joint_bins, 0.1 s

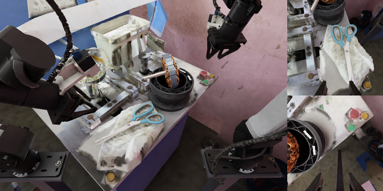R joints 6 83 79 -72 -3 0, 290 -269 196, 22 8 -97, 12 -99 -6, 39. L joints -87 40 45 -55 -21 -24, 71 110 198, 39 -57 -72, -83 -56 0, 33. Camera -204 -16 506, 70 -2 -71, -2 -100 1

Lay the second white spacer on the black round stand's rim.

done
